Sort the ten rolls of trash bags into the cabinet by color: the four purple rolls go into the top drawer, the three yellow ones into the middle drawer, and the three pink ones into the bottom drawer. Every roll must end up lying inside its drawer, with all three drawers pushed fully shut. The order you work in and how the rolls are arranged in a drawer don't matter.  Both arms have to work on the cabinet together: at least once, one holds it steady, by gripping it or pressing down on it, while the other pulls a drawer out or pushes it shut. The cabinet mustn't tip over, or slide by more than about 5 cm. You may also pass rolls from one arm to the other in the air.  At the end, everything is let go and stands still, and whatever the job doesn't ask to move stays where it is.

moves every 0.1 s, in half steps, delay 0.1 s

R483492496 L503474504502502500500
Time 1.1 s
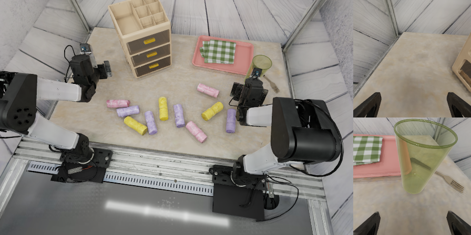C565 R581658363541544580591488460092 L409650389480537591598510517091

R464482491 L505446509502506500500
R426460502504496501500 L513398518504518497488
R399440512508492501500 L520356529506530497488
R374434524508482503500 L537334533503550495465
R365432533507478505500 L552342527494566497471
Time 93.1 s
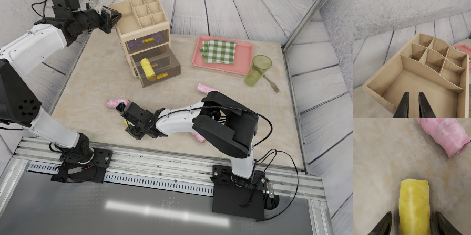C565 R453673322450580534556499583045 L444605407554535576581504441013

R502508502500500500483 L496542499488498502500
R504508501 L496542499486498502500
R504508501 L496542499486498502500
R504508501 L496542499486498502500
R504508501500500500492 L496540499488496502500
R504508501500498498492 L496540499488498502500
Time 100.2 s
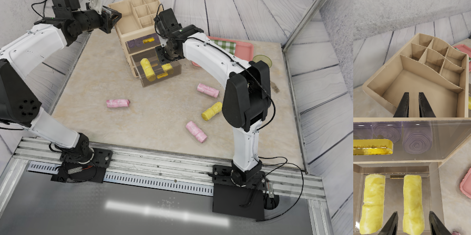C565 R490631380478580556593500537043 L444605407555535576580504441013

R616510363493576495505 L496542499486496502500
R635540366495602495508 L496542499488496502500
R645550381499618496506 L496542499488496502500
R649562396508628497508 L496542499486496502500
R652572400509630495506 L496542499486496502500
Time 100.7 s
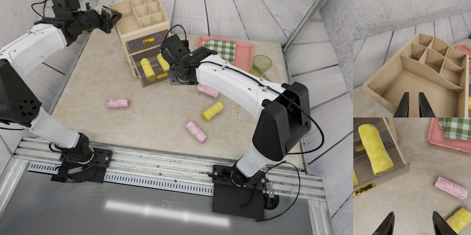C565 R510639355511584553599497485055 L444605407555535576580504441013

R652578404513624492505 L496542499486496502500
R650576406517618492500 L496542499488496502500
R631566425519598493500 L496542499488496502500
R609558444520578495500 L496542499486496502500
R583542470517554494500 L496542499486496502500
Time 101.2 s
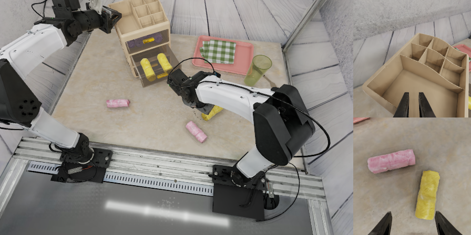C565 R533656340544582536569495428060 L444605407555535576580504441013

R560532484513536492500 L496542499486496502500
R531510494509518493500 L496542499488496502500
R517498494505508491500 L496542499488496502500
R517494490503504490500 L496542499486496502500
R519494489503502490500 L496542499486496502500
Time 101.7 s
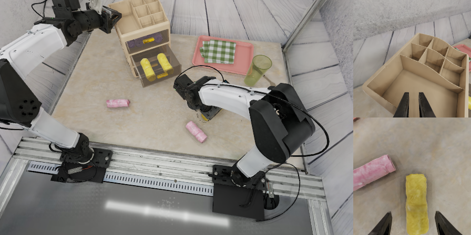C565 R537660340547582534559500419060 L444605407555535576580504441013

R519494489500502488500 L496542499486496502500
R519494489500502488500 L496542499488496502500
R519494489500502488500 L496540499488496502500
R519494489500502488500 L496542499486496502500
R519494489500502488500 L496542499486496502500
R519494489500502488500 L496542499486496502500
R521494491500502488500 L496542499488496502500
R519494491500502488500 L496542499488496502500
R519494489500500488500 L496542499486496502500
R519494489500500488500 L496542499486496502500
R519494489500500488500 L496542499486496502500
R519494489500500488500 L496542499488496502500
R519494489500500488500 L496542499488496502500
R519494489500500488500 L496542499486496502500
R519494489500502488500 L496542499486496502500
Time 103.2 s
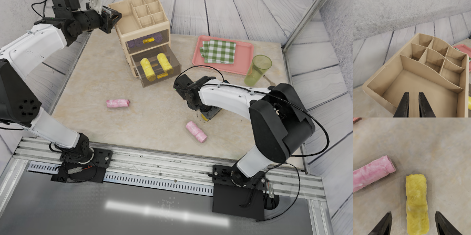C565 R537659340548581534558500419060 L444605407555535576580504441013

R517496490499502490500 L496542499486496502500
R513498490499500494500 L496542499488496502500
R509500491 L496540499488496502500
R507500491 L496542499486496502500
R507500493 L496542499486496502500
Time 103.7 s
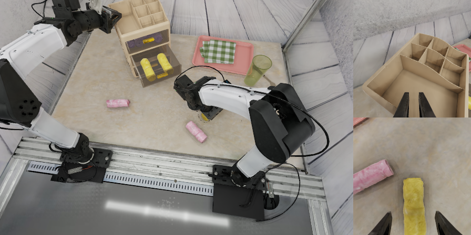C565 R539659339550579534558499418060 L444605407555535576580504441013

R507500493 L496542499486496502500
R505500493 L496542499488496502500
R507500493 L496542499488496502500
R514512502 L496542499486496502500
R522526511499496496500 L496542499486496502500
R522548515499494496500 L496542499486496502500
R521564517497494496500 L496542499488496502500
R510564513497494496500 L496542499488496502500
R501554510 L496542499486496502500
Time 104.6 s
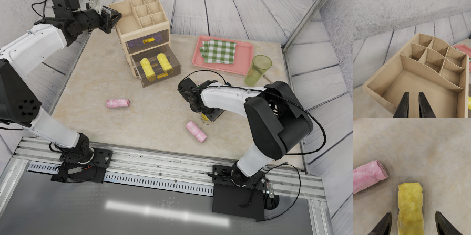C565 R542666340551579533559496419060 L444605407555535576580504441013

R497538508 L496542499486496502500
R499530508 L496542499486496502500
R501522504502498500467 L496542499488496502500
R504514501500498500467 L496540499488496502500
R506508499500498500483 L496542499486496502500
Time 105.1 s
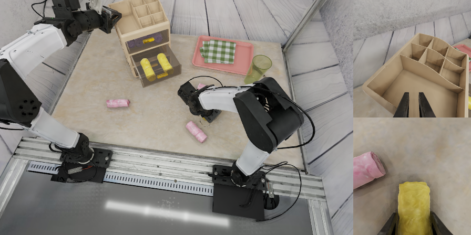C565 R542672341551579535560497420030 L444605407555535576580504441013

R506508499 L496542499486496502500
R506506497 L496542499486496502500
R506506497 L496542499488496502500
R506506497500500498492 L496542499488496502500
R506504497500500498492 L496542499486496502500
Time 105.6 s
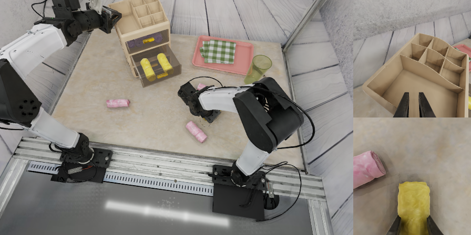C565 R542672342550579535560497420028 L444605407555535576580504441013

R506504497500500498494 L496542499486496502500
R506504497500500498495 L496542499486496502500
R506504497500500498495 L496542499488496502500
R506506497498500498505 L496542499488496502500
R504506497 L496542499486496502500
R504504497 L496542499486496502500
R491474507500494502500 L496542499486496502500
R476444517503488504500 L496542499488496502500
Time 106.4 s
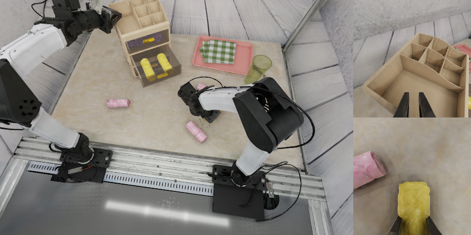C565 R542672342551579536560497420027 L444605407555535576580504441013

R444406534501470506500 L496540499488496502500
R412374549501452510500 L496542499486496502500
R387354556499428510500 L496542499486496502500
R378354551495412505500 L496542499486496502500
R375356548492398499500 L496542499488496502500
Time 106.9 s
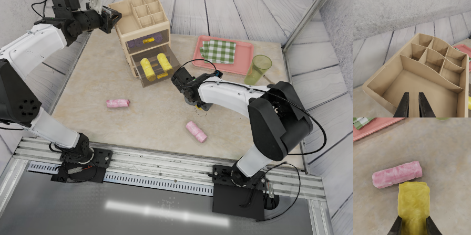C565 R527652351536579550580502440027 L444605407555535576580504441013

R371356544494388497500 L496542499488496502500
R356370550495382497500 L496542499486496502500
R344382554498380498500 L496542499486496502500
R335412565500388500500 L496542499486496502500
R332446572498396498500 L496542499488496502500
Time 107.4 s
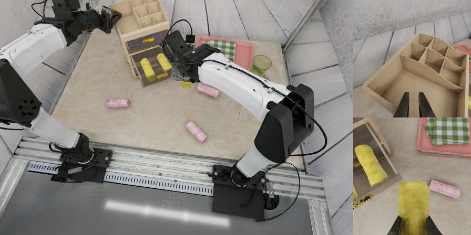C565 R503627364501579561600499500027 L444605407555535576580504441013

R351480563498416498500 L496540499488496502500
R371490556498432502500 L496542499486496502500
R404488536501452506500 L496542499486496502500
R425480525501466510500 L496542499486496502500
R455480512503482510500 L496542499488496502500
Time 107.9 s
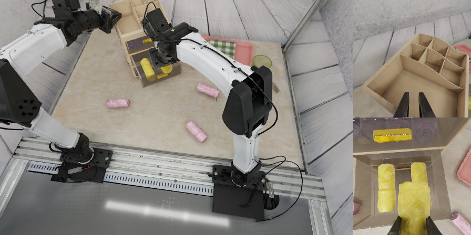C565 R483629376483582555594496535027 L444605407555535576580504441013

R473480508505490509500 L496542499488496502500
R480482503503494510500 L496542499486496502500
R478482503503494510500 L496542499486496502500
R478482503503494510500 L496542499486496502500
R478482505505494509500 L496542499488496502500
R478480505505494509500 L496542499488496502500
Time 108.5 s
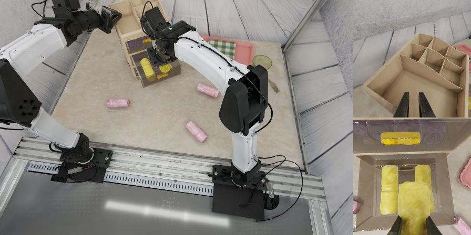C565 R483629376483582554593495537027 L444605407555535576580504441013

R478480505505494509500 L496542499486496502500
R478480505505494509500 L496542499486496502500
R478480505505494509500 L496542499486496502500
R478480505505494509500 L496542499488496502500
R478480505505494509500 L496542499488496502500
R478480505505494509500 L496542499486496502500
R482482504503496510500 L496542499486496502500
R484484504503498508500 L496542499486496502500
R486484504503498508500 L496542499488496502500
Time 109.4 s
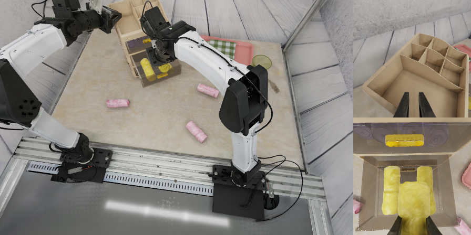C565 R482628376481582554592497538027 L444605407555535576580504441013

R486484504505498507500 L496542499488496502500
R486484504503498508500 L496542499486496502500
R488486504503498506500 L496542499486496502500
R488486504503498506500 L496542499486496502500
R488486504503498506500 L496542499488496502500
R488486504503498506500 L496542499488496502500
R488486504503498506500 L496542499486496502500
R488486504503498506500 L496542499486496502500
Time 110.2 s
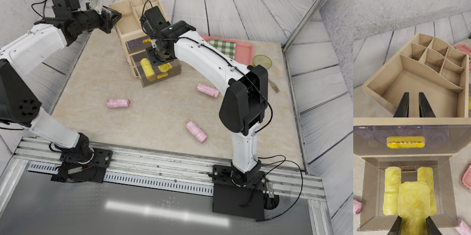C565 R481628376480581555592497538027 L444605407555535576580504441013

R490490503 L496542499486496502500
R492494501 L496542499488496502500
R496498501 L496540499488496502500
L496542499486496502500
L496542499486496502500
L496542499486496502500
R487504524 L496542499488496502500
R478512545503500504500 L496542499488496502500
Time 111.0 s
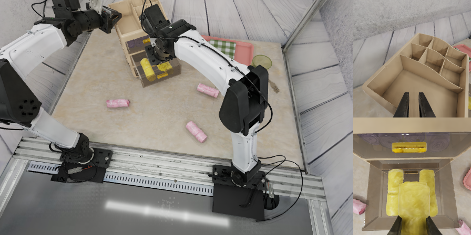C565 R480626377478580555592499539027 L444605407555535576580504441013

R481562551498500500500 L496542499486496502500
R493616539493500495500 L496542499486496502500
R505624522491500493500 L496542499486496502500
R512614514493502495500 L496542499488496502500
R510578511 L496542499488496502500
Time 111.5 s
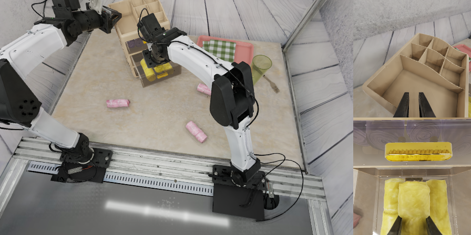C565 R476642382478582553592499540027 L444605407555535576580504441013

R506550511 L496542499486496502500
R506528511502502502514 L496542499486496502500
R507520509502502500511 L496542499486496502500
R511516505500502500513 L496542499488496502500
R514520500497502496505 L496542499488496502500
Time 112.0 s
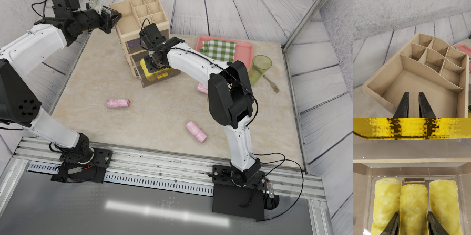C565 R475644384476579556592500540040 L444605407555535576580504441013

R517490494495502497500 L496542499486496502500
R519458489498502498500 L496542499486496502500
R526424466 L496542499486496502500
R530396443 L496542499488496502500
R546404421506504499500 L496540499488496502500
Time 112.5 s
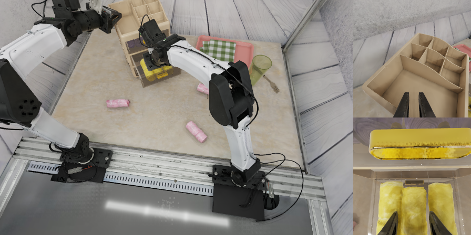C565 R475640383476579556592500540043 L444605407555535576580504441013

R552416412512506500500 L496542499486496502500
R552460412525506505510 L496542499486496502500
R546494427534506509510 L496542499486496502500
R541522444544506514514 L496542499488496502500
R531518459553506519509 L496542499488496502500
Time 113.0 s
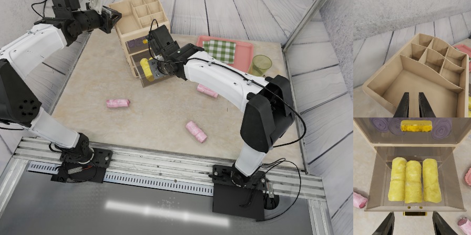C565 R484632364473571565591497541057 L444605407555535576580504441013

R521516475558506524515 L496542499486496502500
R516510484558506528510 L496542499486496502500
R510520501554506527506 L496542499486496502500
R507530509548506524500 L496542499488496502500
R502518518537506519500 L496542499488496502500
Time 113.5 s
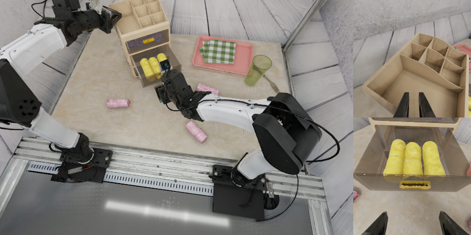C565 R488645356466549580591496541071 L444605407555535576580504441013

R501516518526506515500 L496542499486496502500
R498490514518506514500 L496542499486496502500
R497476510512504512500 L496542499486496502500
R503484504507504507500 L496542499488496502500
R506496499 L496540499488496502500
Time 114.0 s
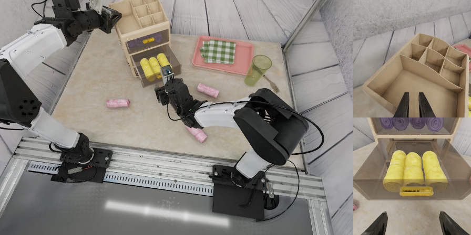C565 R486645359463537585592499540071 L444605407555535576580504441013

R508500499 L496542499486496502500
R508502499 L496542499486496502500
R510504499 L496542499486496502500
R510504499 L496542499488496502500
R510504499 L496542499488496502500
R510504499 L496542499486496502500
R510504499 L496542499486496502500
R510504499 L496542499486496502500
R510504499 L496542499486496502500
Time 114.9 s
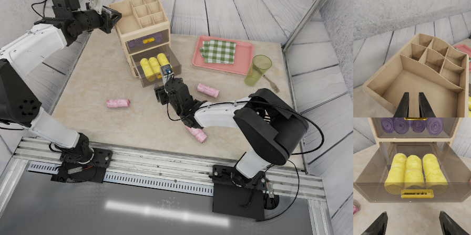C565 R486644359463536586592499540071 L444605407555535576580504441013

R508506497 L496542499488496502500
R508506497 L496540499488496502500
R506506497 L496542499486496502500
R506508497 L496542499486496502500
R505508495 L496542499486496502500
R505508495 L496542499488496502500
R505508495 L496540499488496502500
R505508495 L496542499486496502500
R506508497 L496542499486496502500
R506508497 L496542499486496502500
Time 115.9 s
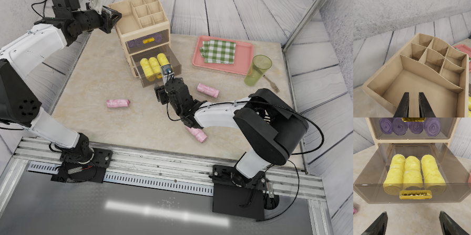C565 R486644359464536586592499539071 L444605407555535576580504441013

R506506497 L496542499488496502500
R504504497 L496540499488496502500
R504504497 L496542499486496502500
R504504497 L496542499486496502500
R504504497 L496542499486496502500
R495500519 L496542499488496502500
R485496538498500502500 L496542499488496502500
R474498560 L496542499486496502500
R470502573498498498500 L496542499486496502500
R466510586 L496542499486496502500
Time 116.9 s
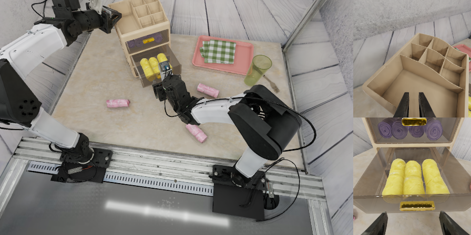C565 R483643366464534587593500538071 L444605407555535576580504441013

R460514592495496495500 L496542499488496502500
R458514601497496494500 L496542499488496502500
R460514601495494495500 L496542499486496502500
R462516592495494493500 L496542499486496502500
R467516585495494493500 L496542499486496502500
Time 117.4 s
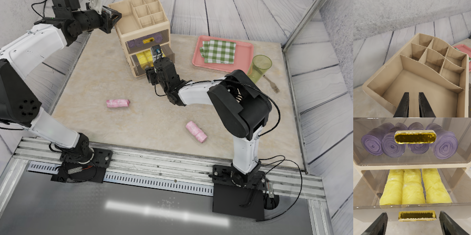C565 R474643385464533587592500538071 L444605407555535576580504441013

R475518566495496493500 L496542499488496502500
R483518551493496495500 L496542499488496502500
R489520538493496495500 L496542499486496502500
R491520536493496495500 L496542499486496502500
R493520533495498495500 L496542499486496502500
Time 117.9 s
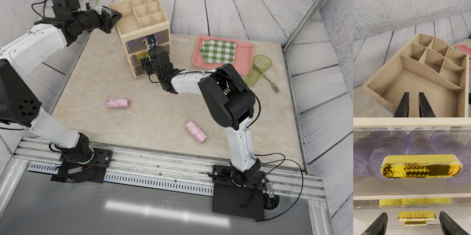C565 R470643395464534587592500538071 L444605407555535576580504441013

R494520531495498495500 L496542499488496502500
R497520523495498495500 L496542499488496502500
R501520520495498497500 L496540499488498502500
R507524509495498497500 L498538498488498502500
R512530498495498495500 L498538498488498502500
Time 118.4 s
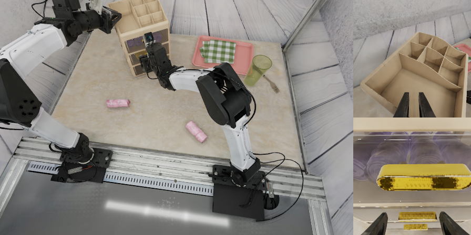C565 R468643397464535586592499539071 L444606407554535576581504441013

R515526490497498496500 L498538498488498502500
R518520483 L497538496488498502500
R521508465500500498500 L497538496488498502500
R522486453 L498538498488498502500
R526494444505502503500 L498538498488498502500
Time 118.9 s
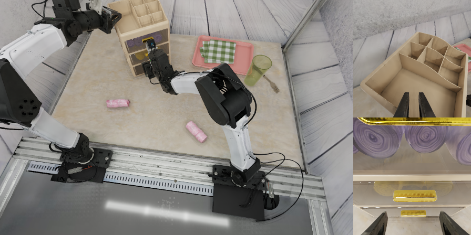C565 R473651392466541585592497539071 L444606407554535576581504441013

R522506442507502507500 L498538498488498502500
R504530485509502509500 L497538496488498502500
R490550530510500511500 L498538498488498502500
R479540564509500509500 L497540496488498502500
R475540570503498504500 L498538498488498502500
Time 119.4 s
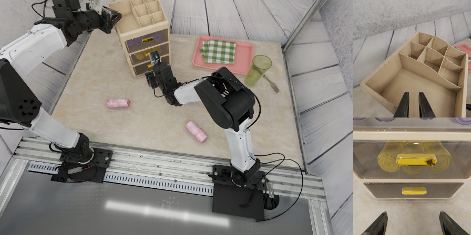C565 R473659388465537586592498538071 L444606407554535576581504441013

R483516563 L497538496488498502500
R483494553 L498538498488498502500
R489502526 L498538498488498502500
R494518503495496497500 L497538496488498502500
R501530496493496495500 L498538498488498502500
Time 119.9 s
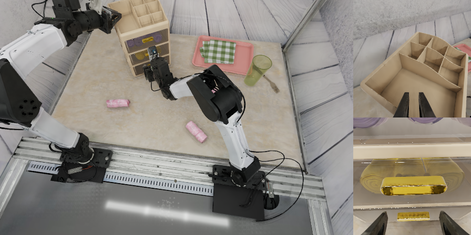C565 R470657396465533588593500537071 L444606407554535576581504441013

R501532496493496495500 L498538498488498502500
R504532497491496495500 L498538498488498502500
R501532496491496495500 L498538498488498502500
R501532496493496495500 L497538496488498502500
R501530496493496495500 L498540498488498502500
R501530496493496495500 L498538498488498502500
R501530496493496495500 L498538498488498502500
R501530496493496495500 L498538498488498502500
R504530497493496495500 L497538496488498502500
R501530496493496495500 L497538496488498502500
R504528497493498495500 L498538498488498502500
R504524497495498497500 L498538498488498502500
R504520499495498497500 L497538496488498502500
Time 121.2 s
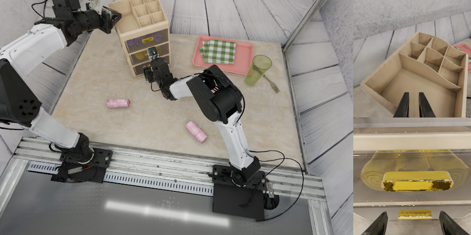C565 R470658396464534587592500538072 L444606407554535576581504441013

R504520499 L498538498488498502500
R504520499 L498538498488498502500
R506520499 L498538498488498502500
R506520499 L498538498488498502500
R506520499 L497538496488498502500
R506520499 L498538498488498502500
R506520499 L497538496488498502500
R506518499 L497538496488498502500
R506512501 L497538496488498502500
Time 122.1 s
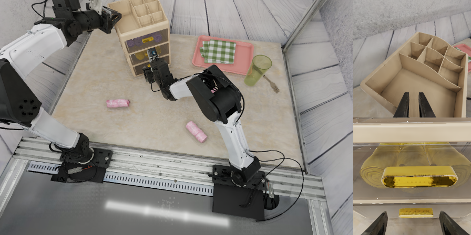C565 R470660396463535586592500539072 L444606407554535576581504441013

R504506501 L498540498488498502500
L498538498488498502500
L498538498488498502500
L498538498488498502500
R499504510500502498500 L497540496488498502500
R499508518 L497538496488498502500
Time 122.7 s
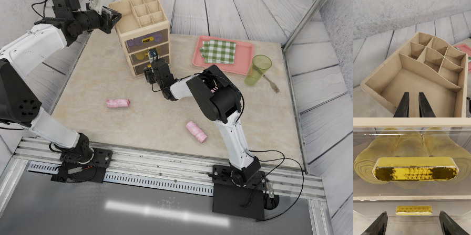C565 R470661396464536586592500539072 L444606407554535576581504441013

R497506519500502498487 L498538498488498502500
R496490517502502500486 L497538496488498502500
R494476513505502503492 L498538498488498502500
R492468513506500503500 L498540498488498502500
R492468513507500505500 L498538498488498502500
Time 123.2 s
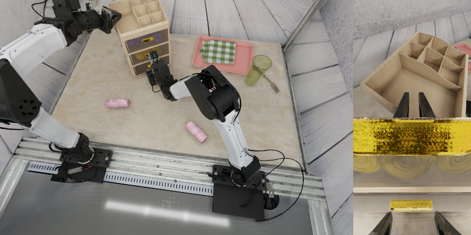C565 R471666396465540585592498539058 L444606407554535576581504441013

R492468513507500505500 L498538498488498502500
R492468513505502505479 L497538496488498502500
R492468513507502505479 L497538496488498502500
R492468513507502505489 L498538498488498502500
R492470513507502505500 L498538498488498502500
R491468511507500505500 L498538498488498502500
